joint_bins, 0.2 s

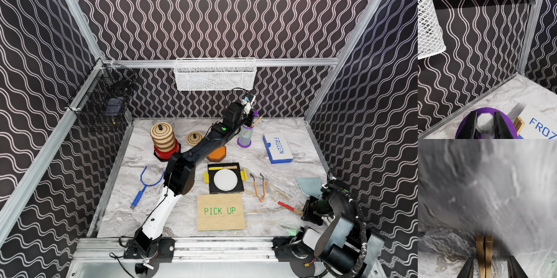R joints -36 67 29 -55 -9 82, 128 -365 14, 7 14 -99, -87 48 1, 33. L joints -39 139 131 0 0 -1, 547 -147 264, 76 -62 -17, -63 -77 0, 18. Camera -124 53 879, 62 1 -78, 0 -100 -1

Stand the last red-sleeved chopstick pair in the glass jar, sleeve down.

128 128 128 128 128 128 93 128 128 128 128 128 128 38
